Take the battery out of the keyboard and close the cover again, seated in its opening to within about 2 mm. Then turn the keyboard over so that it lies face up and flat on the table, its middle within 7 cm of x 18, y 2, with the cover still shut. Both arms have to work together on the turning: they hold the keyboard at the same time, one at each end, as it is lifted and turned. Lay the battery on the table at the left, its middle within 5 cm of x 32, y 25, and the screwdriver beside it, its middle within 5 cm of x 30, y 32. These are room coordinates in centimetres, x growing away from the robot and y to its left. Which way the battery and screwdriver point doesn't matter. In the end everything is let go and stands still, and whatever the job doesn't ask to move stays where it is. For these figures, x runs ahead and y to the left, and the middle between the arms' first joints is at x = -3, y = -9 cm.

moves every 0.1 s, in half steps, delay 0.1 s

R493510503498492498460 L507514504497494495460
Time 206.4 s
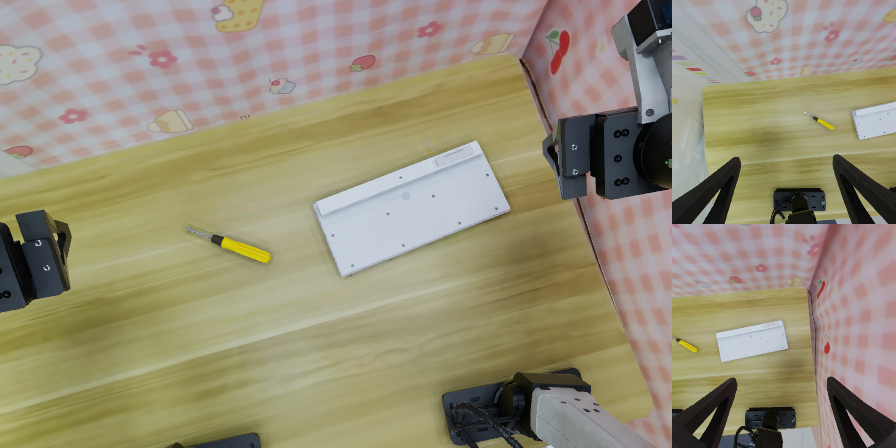C577 R563612297492588546598499519094 L428610272489588547598502519094

R489522506497484495460 L515530505496490489460
R478538510494472491471 L529554510492480482465
R470550514492460488492 L538568514490474478485
R474538515496466491500 L530548514495476483492
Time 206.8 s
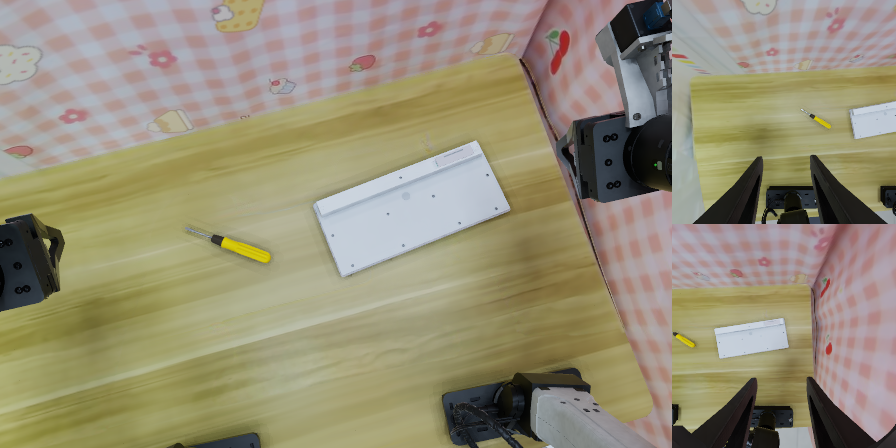C577 R561616297491590543597498525050 L431616273493590542597497524045

R476540515498464491500 L525548516495472483500
R472540517498462489500 L527552518493468482500
R470538514498462491500 L530554514493470484500
R466542517498460491500 L531560517489468483500
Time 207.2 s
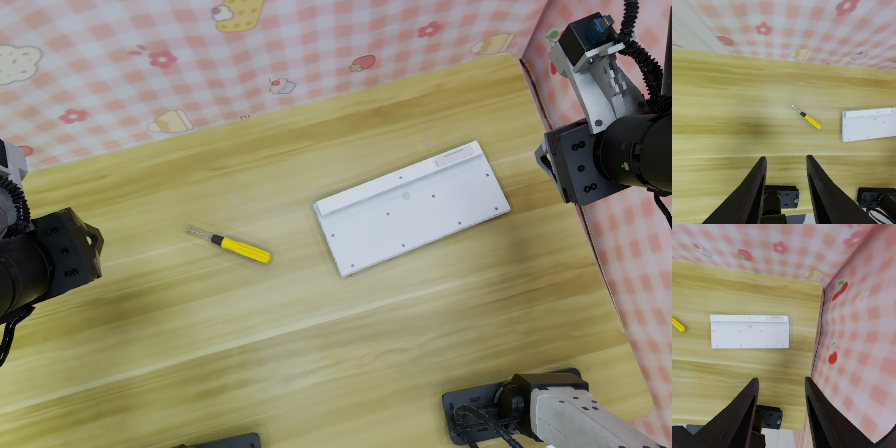C577 R558622299489592538591494540048 L436626275498593537593488534041

R468544518498458491500 L531566519487464483500
R469542514497460493500 L527562518489466485500
R468544516495460493500 L529570516486464487500
R466546515495458493500 L531570519486462489500
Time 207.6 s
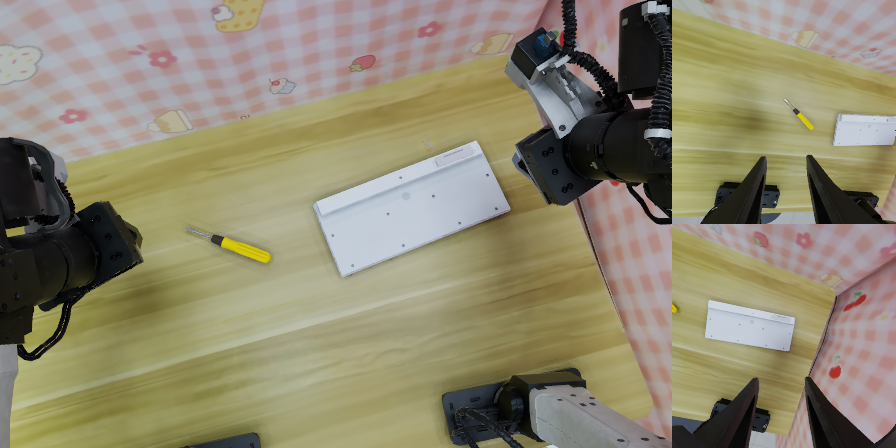C577 R555628300488593534582491556048 L442636276502595530586483547041

R465544513497460495500 L529562518486464489500
R465548511495458495500 L529568518484462490500
R463548513495456497500 L529572516483460492500
R465544511496460497500 L528566512485464495500
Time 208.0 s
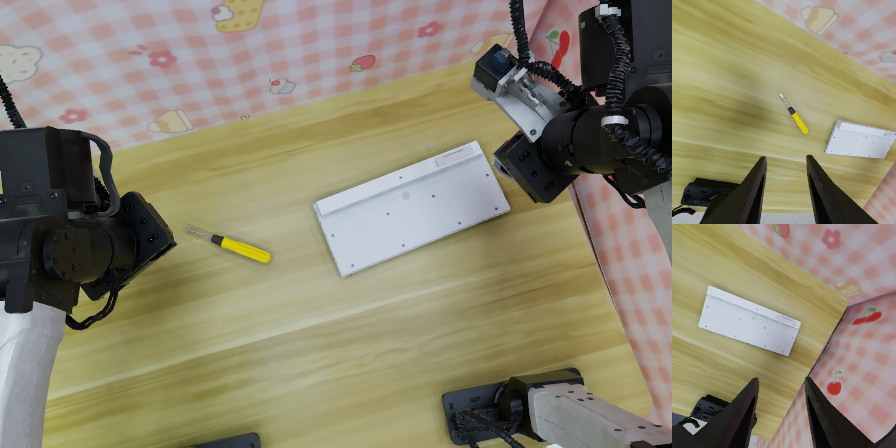C577 R552635302487595529571489570048 L447646279504597523577483561041

R461548510494458499500 L531570510482462496500
R460550508494456499500 L530572512482458496500
R461544508494458499500 L527566510484462499500
R460550506494456499500 L529572508482462500500
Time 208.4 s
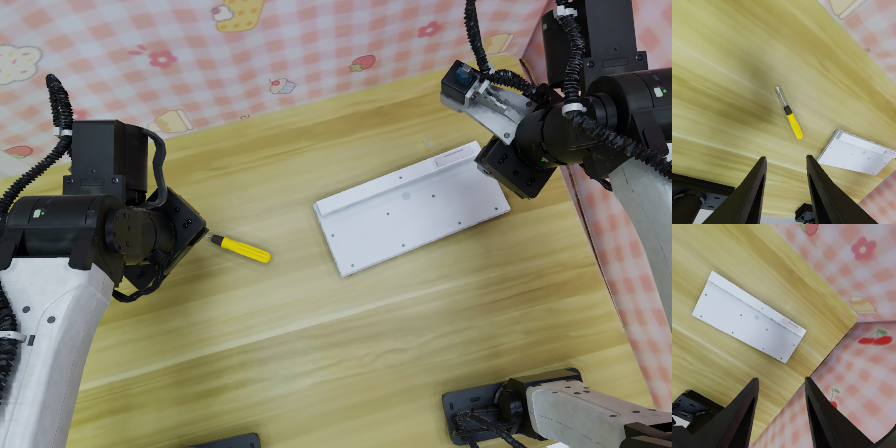C577 R548642305486596523557488582048 L453657282505599515566486574041

R460552506494454501500 L531574508481460502500
R462548504494460501500 L527568508483464503500
R458554506492454500500 L528572504483460505500
R454560507492450500500 L527572506482458507500
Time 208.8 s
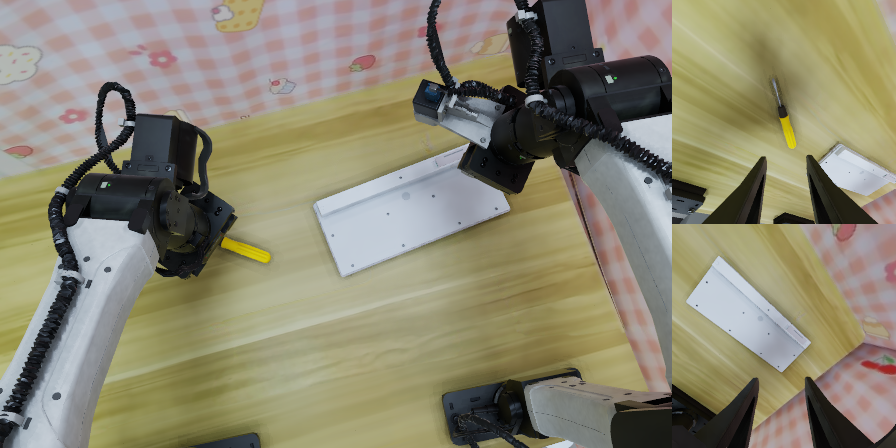C577 R544649307485597518540489591048 L459667284505600508553491584041

R447568507490444500500 L526568503482462507500
R448574505487442501500 L520562500482466507500
R448574505487440501500 L507536497488476508500
R448572505489440502500 L498516498494484507500
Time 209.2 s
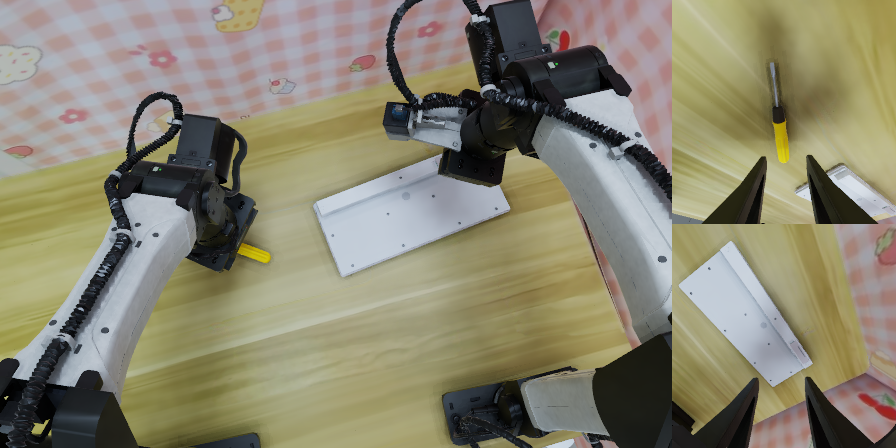C577 R538660309485598509513493599048 L464678286503600500537499593041

R448566505491440504500 L496504497496490507500
R450556506492444507500 L495502495496494507500
R458540506494454507500 L496502491494496507500
R461528508494460507500 L494502491494498507500
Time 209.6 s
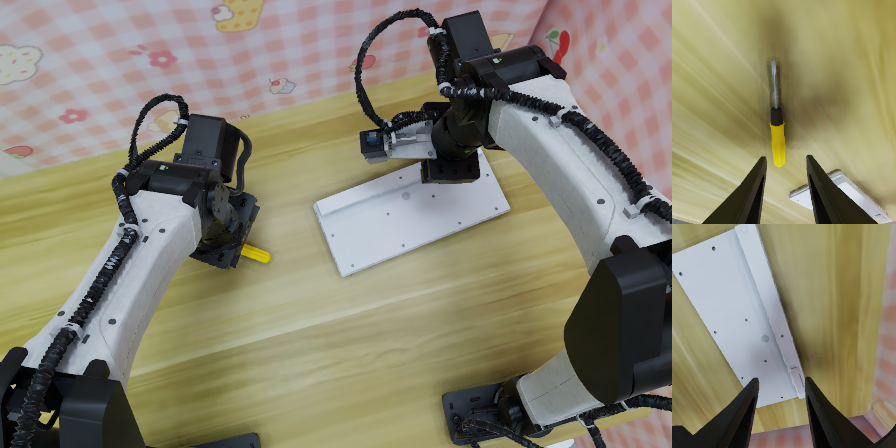C577 R533671311486599501491498600048 L464678286503600501534498594041

R462520506496466507500 L496502491495500505500
R464520505494470507500 L496502491493500503500
R468520497492474507500 L498500491493500503500
R472514496492478509500 L498500491
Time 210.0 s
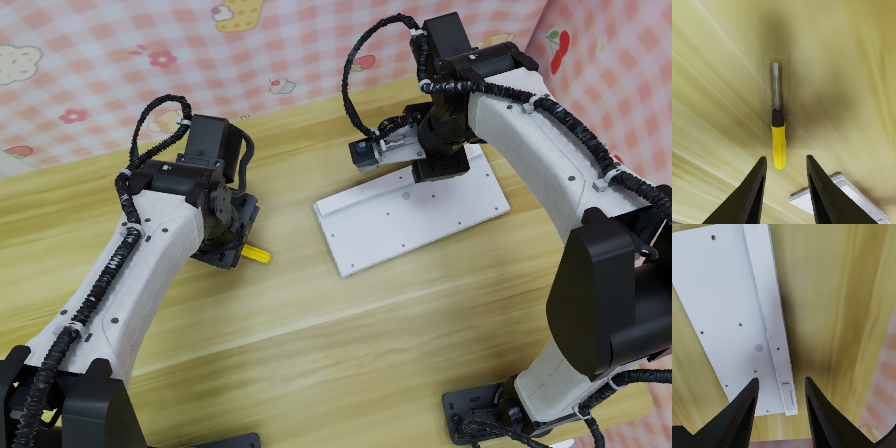C577 R530675313486599498476498597048 L463679286501600501533499594041

R474510497492482509500 L499498494
R474510497492482509500 L499498494
R474512497492482507500
R473516492492482507500
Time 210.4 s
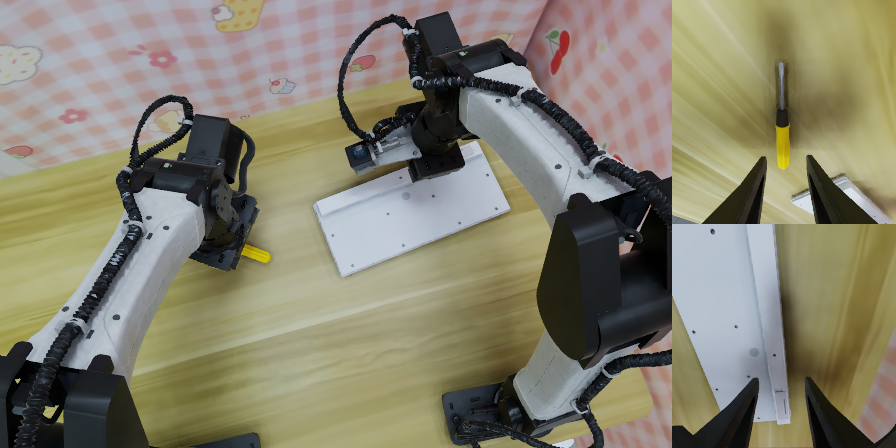C577 R529677314486599497469499595048 L463679285500600498533501594041

R475512491492486507500
R479506492492490507500
R484502490492492507500
R484500490492494507500
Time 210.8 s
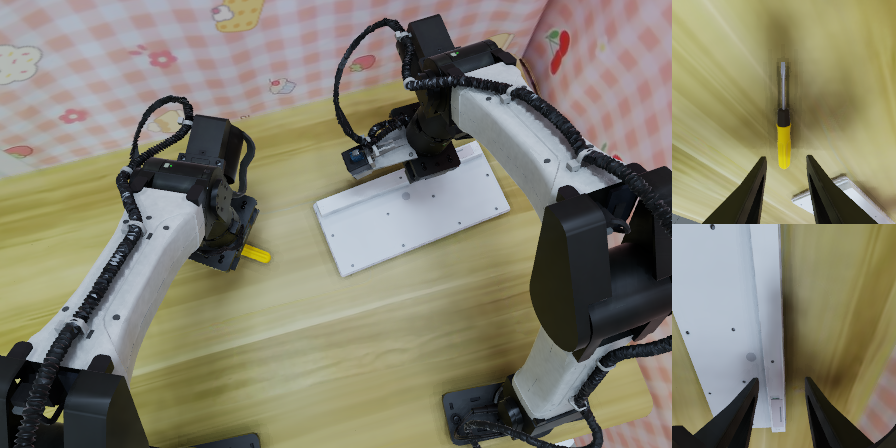C577 R528679314486599496465499594048 L463679285500600498533502594041

R484500490492494507500
R484500490492494507500
R486500489493496505500
R493500486493498503500
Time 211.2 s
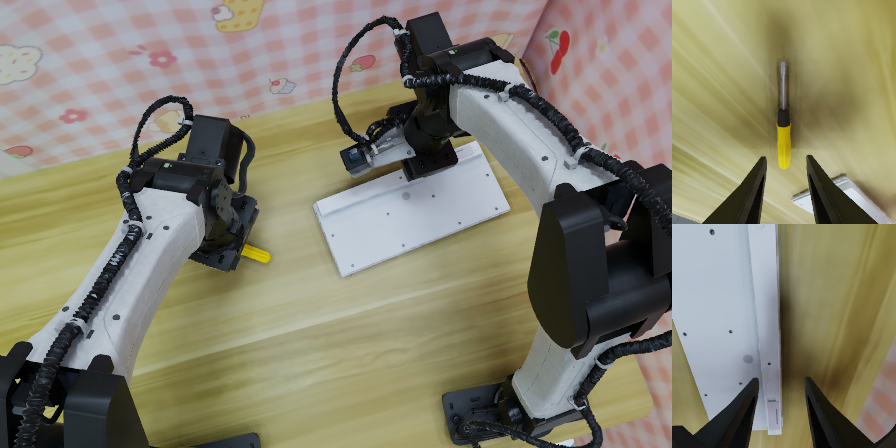C577 R526679315484599495463498593048 L463679285500600498533502594041

R499500485494498501500
R502500488494500501500
R504500491
R503500495
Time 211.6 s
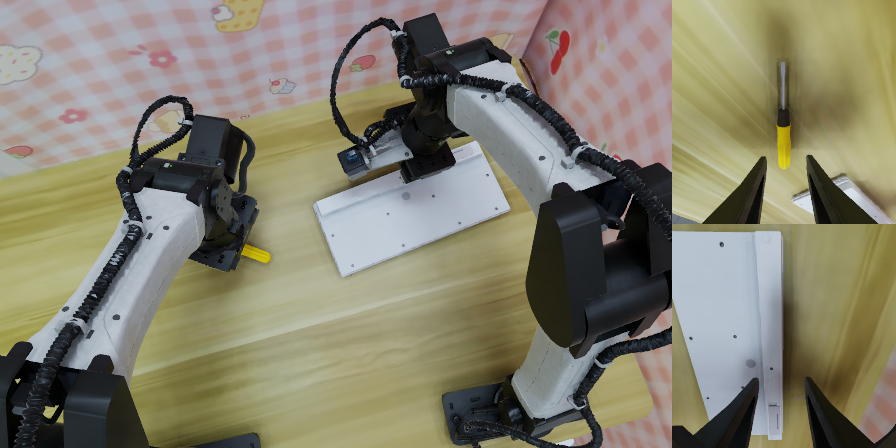C577 R525679313483598493462500593048 L463679285500600498533502594041

hold
hold
hold
hold
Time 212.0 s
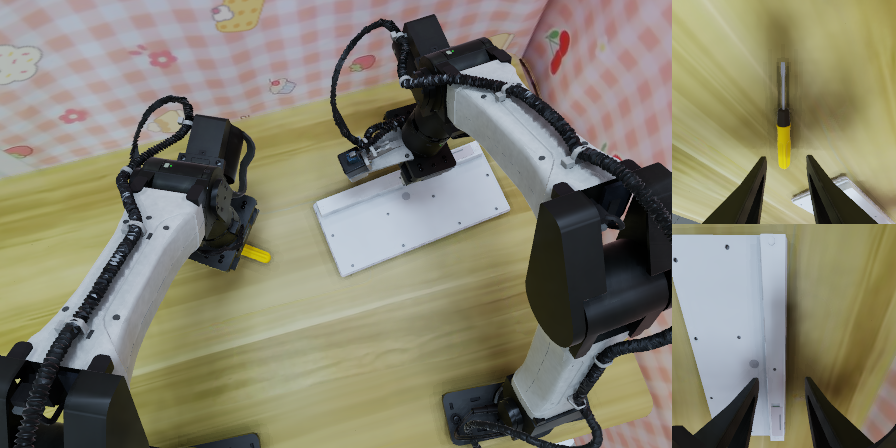C577 R525679313483598492462501593048 L463679285500600498533502594041

R504510499 L502508500
R505518495 L502518498
R506524493 L502526498
R506532489 L503534496502502498500
R506534491 L502538492
R506532493 L500540490
R502524498 L501532494
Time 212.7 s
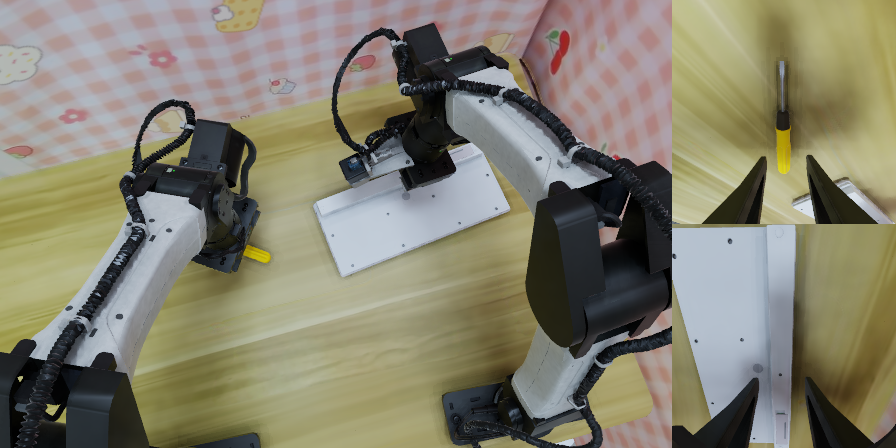C577 R526682311483598490462503592048 L463681285500600499533501594041

R502522500 L503532496
R502522500 L501532494
R502524498 L502536492
R503524496 L500538490
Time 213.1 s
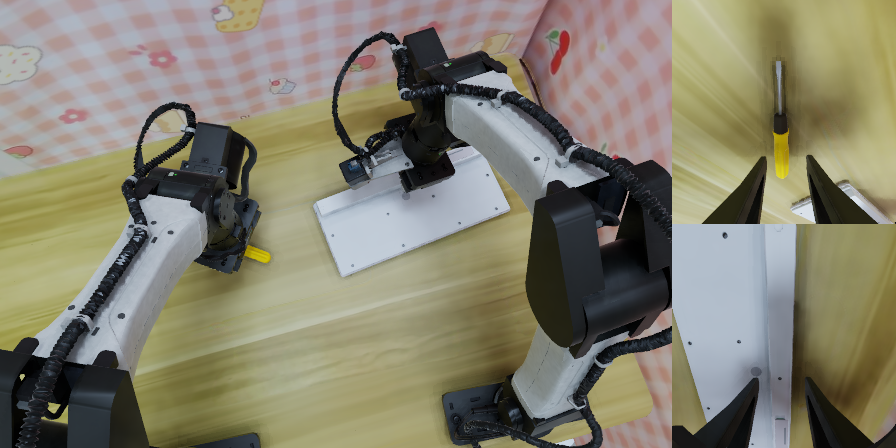C577 R526683311483598491462502593048 L463682285500600501533499594041

R502522498 L500536490
R502520498 L502532490
R502518498 L502530490
R503516496 L500528490
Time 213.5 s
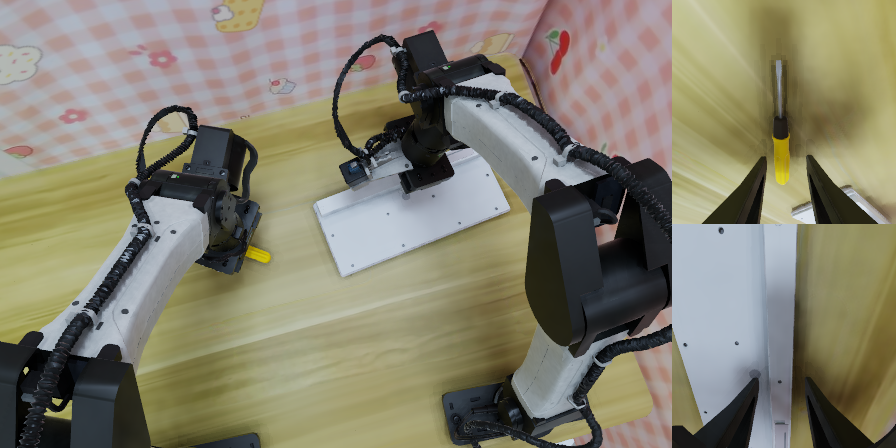C577 R526684311483598491462502593048 L463684285500600501533499594041

R503516496 L500528488
R503516496 L500526488494502501500
R503512496 L500526488494502501500
R502506502 L500522490
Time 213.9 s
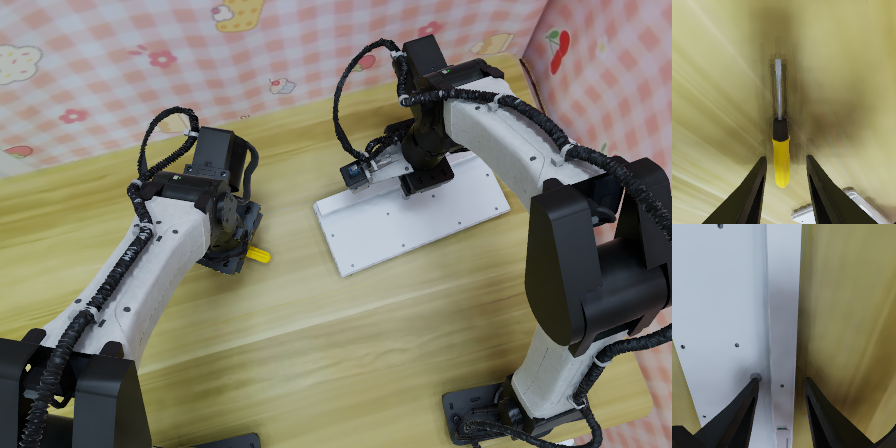C577 R526686310483598491462502593048 L464686285500600500534500594041

L499512494
hold
hold
hold
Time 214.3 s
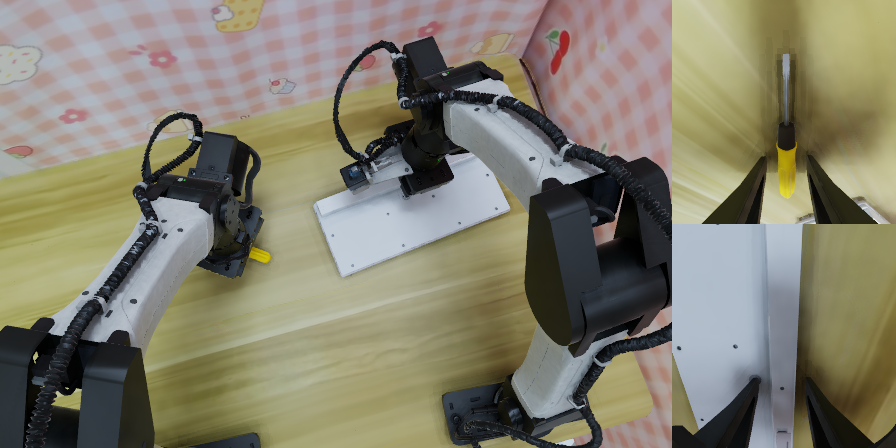C577 R526686310483598492462501593048 L464687284500600499534501594041

R502500502500500502460 L500500500500500500460
R500500500500500502460 L500500500500500500460
R500500502500500502472 L500500500500500500483
R502500500500500500477 L500500498500500500484
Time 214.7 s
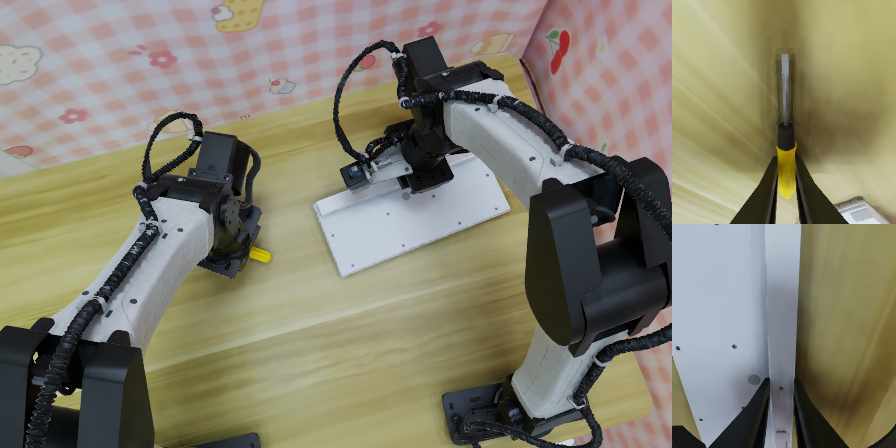C577 R526686310483598492462501592024 L464687284500600499534501594017

R502500500500500500477 L500500498500500500484
R502500500500500500477
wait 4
L500484500
L500468500
R500490500498500500490 L498440500
R500482498496500499490 L496410499
R500478498 L497400504
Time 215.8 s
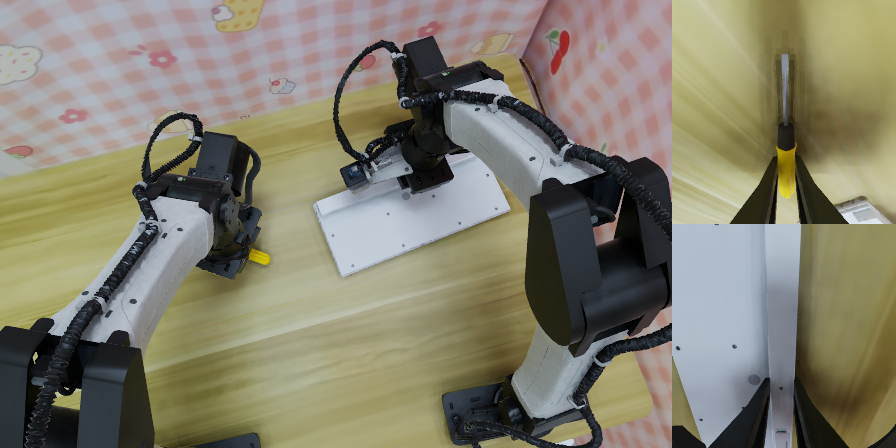C577 R526686310483598492462501592024 L463686283500600497534503594017

R495464495491502496490 L471404500
R488448491489502496490 L444420486
R482438488487504493490 L429434479
R463448472489508494490 L414448480
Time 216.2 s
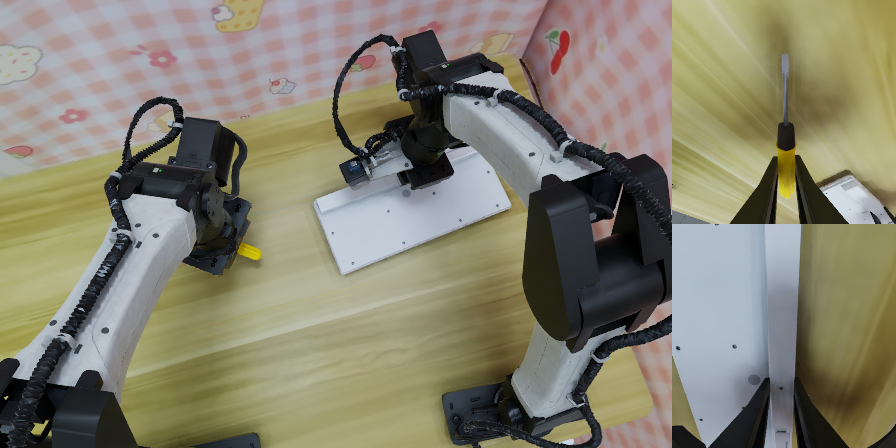C577 R525683312483598491462502592024 L458676283500600498534502594017

R446464454489514492490 L414460482
R433474441489516492490 L410470481
R428476442493520492490 L409478477
R434476445495522493490 L410482473
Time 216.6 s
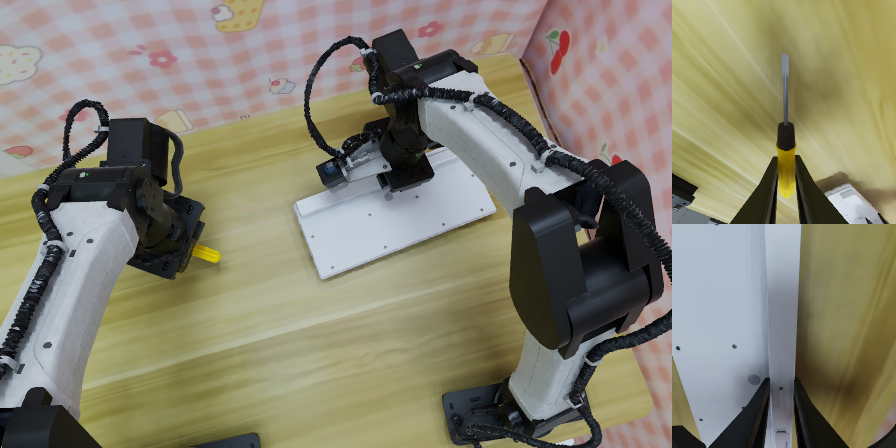C577 R517681308484598489463505593024 L446674281500600498532501595017

R437476448497526493490 L409480475
R436472456501526494490 L409480477504504501490
R432470461505526497490 L411480477
R430468465507526497490 L410480479504504501490
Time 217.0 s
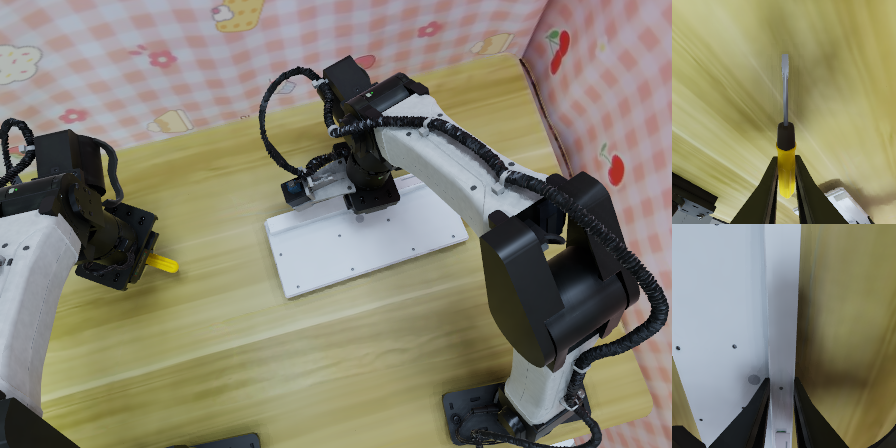C577 R507682300486598486469509595024 L431674278501600497532502595017

R430468465506528499490 L410482479504506501490
R430468465506528499490 L408482483504506501490
R427468468506528501490 L407484487504506501490
R425468470508528502490 L406486493504508501490
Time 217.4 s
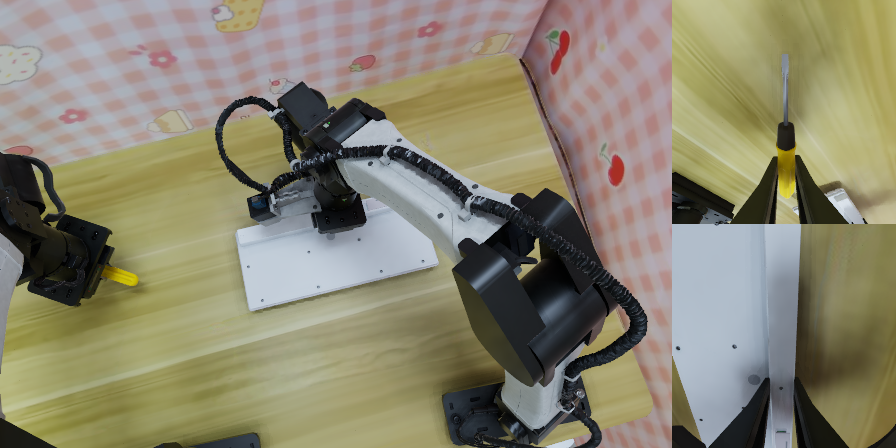C577 R496683293487598487477510597024 L417674273501600498531502595017

R422468473507528504490 L406490491502510500490
R417466477507528504490 L406492491502510500490
R413468478507530506490 L404490488502510500490
R410472479507530506490 L405490486502512500490
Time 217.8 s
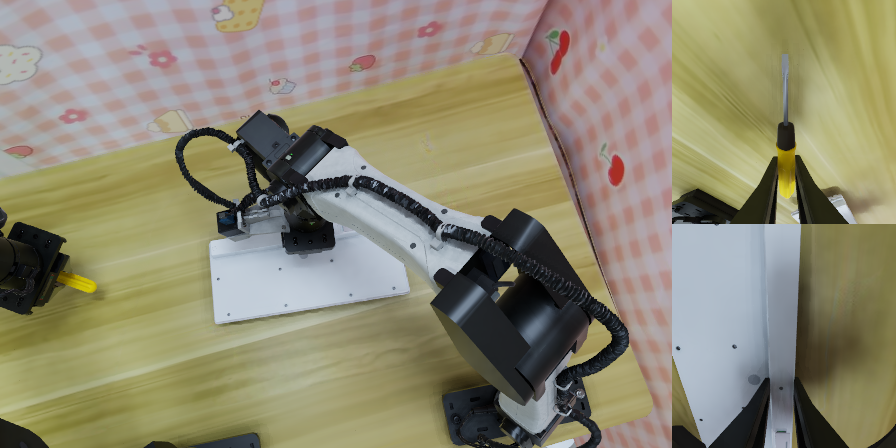C577 R487682286486598488485509598024 L402674271500600499533501595017

R413476476505530505490 L405490484500512500490
R412480473507532506490 L411504484500512498490
R411480475507532508490 L421516486500512498490
R418480481509530508490 L437520487500512498490
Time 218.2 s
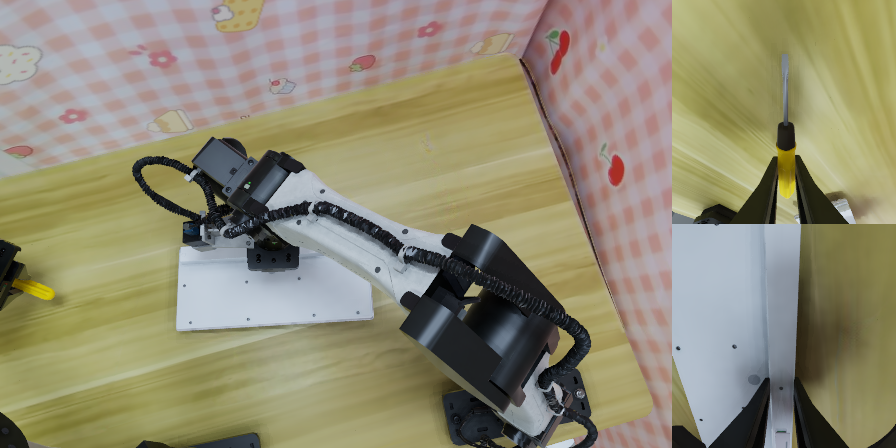C577 R476682281485598490495510599024 L388676269500600499536501593017

R438484493511524508490 L458524497502510500490
R456488505512520509490 L470522506505506503490
R469490512515514507490 L477522512507504506490
R475494511513512507490 L480524508505500503490
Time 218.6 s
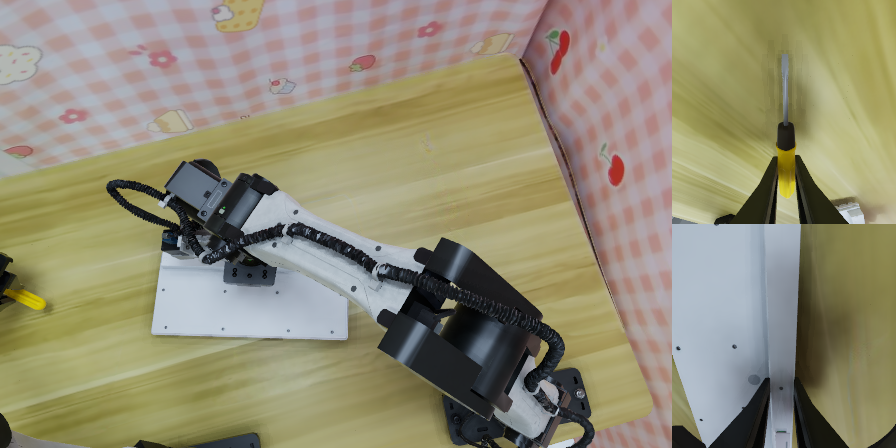C577 R470684278484598493503508600024 L384681267502600498540501592017

R478498506511508504490 L485526503
R482498500509506504490 L487522503
R482498500509506504490 L487518501
R484500499509506504490 L487518501
